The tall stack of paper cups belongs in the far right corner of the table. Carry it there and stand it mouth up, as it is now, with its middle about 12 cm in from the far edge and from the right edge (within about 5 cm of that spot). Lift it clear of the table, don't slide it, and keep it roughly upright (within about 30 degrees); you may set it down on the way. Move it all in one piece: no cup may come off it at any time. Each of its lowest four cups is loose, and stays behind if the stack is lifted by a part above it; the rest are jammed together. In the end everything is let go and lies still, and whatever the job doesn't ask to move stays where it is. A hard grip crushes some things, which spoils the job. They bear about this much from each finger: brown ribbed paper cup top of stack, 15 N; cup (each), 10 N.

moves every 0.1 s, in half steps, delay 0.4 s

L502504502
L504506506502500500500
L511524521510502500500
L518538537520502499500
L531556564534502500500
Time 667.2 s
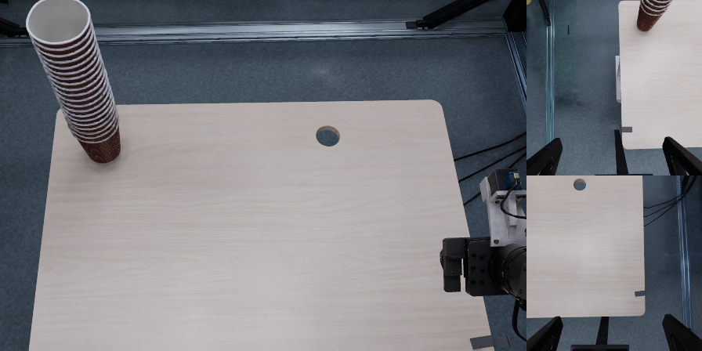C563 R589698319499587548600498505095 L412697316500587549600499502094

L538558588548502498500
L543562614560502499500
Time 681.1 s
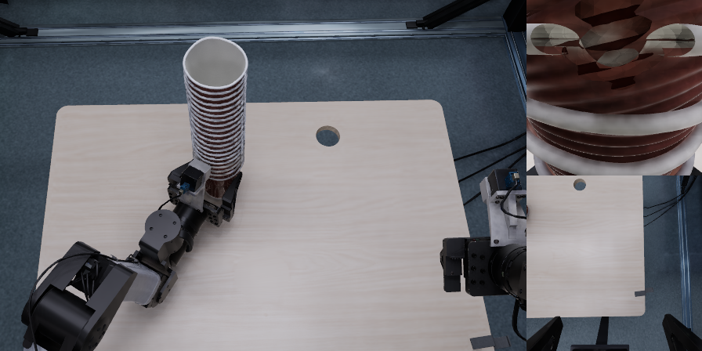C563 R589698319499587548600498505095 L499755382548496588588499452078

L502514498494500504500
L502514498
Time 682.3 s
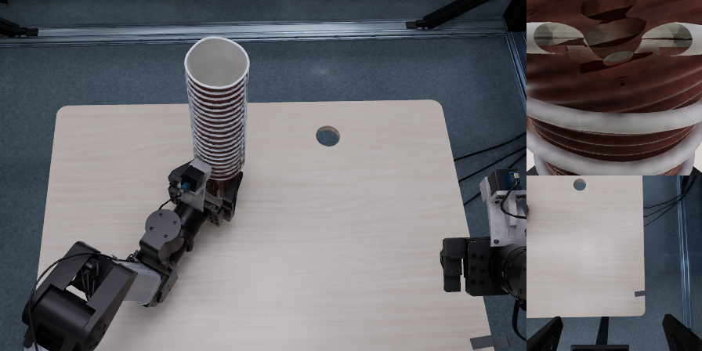C563 R589698319499587548600498505095 L499756382548498587587500451084

L498496498
R498502502 L494496492
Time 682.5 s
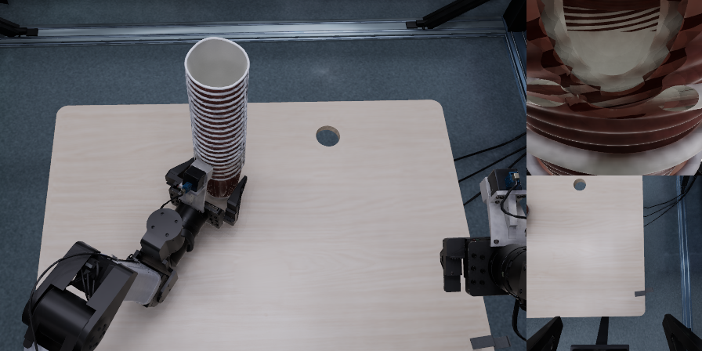C563 R589698319499587548600498505095 L499757382549500587587500451094

R494506504502498500500 L493496486
R475520513510496502500 L483496469502500500500
R457534522516492507500 L474490457
R426548539528486509500 L467474442502500500500
R407552556539482514500 L465444436504500496500
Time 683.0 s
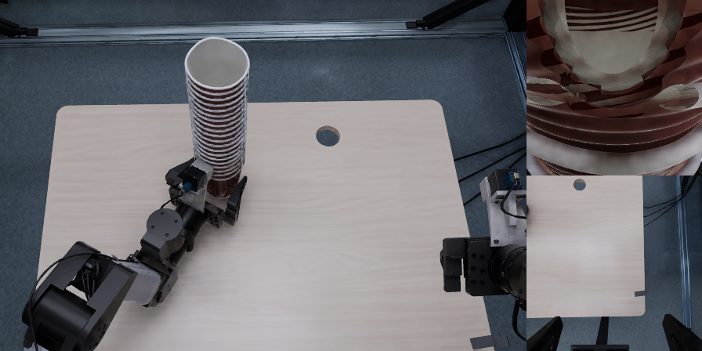C563 R589698319499587549600498505095 L499758382549501587587500451094

R390558573549480516500 L461418428502500498500
R384556587555480521500 L457406424500500500500
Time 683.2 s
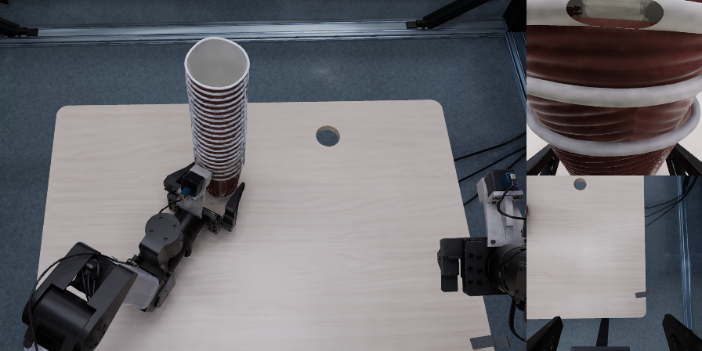C563 R586703319497587548600499507095 L497764378549506587587500451094

R381548597561482523500 L456386418496500502500
R381540603565482525500 L454378416492500504500
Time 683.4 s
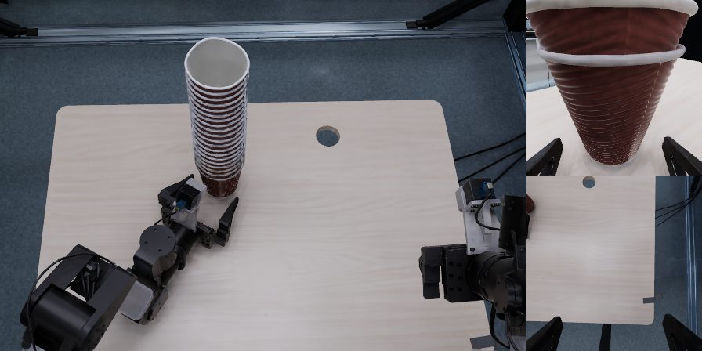C563 R579709321493585552599500513095 L494765372549510587587500451094

R381532605567482525500 L454384416486500505500
R379524606569482527500 L452400414482500509500
